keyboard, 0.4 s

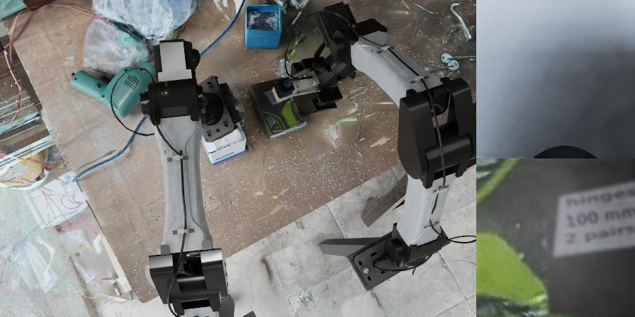R 137 964 316, -46 87 -20, -37 2 93, 71. L -3 827 246, 51 83 21, -36 -1 93, 27. Camera 986, 0 98 18, 100 0 0

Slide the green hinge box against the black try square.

R> a33 r1 s17 k1 q1 j2 x1 L> x27
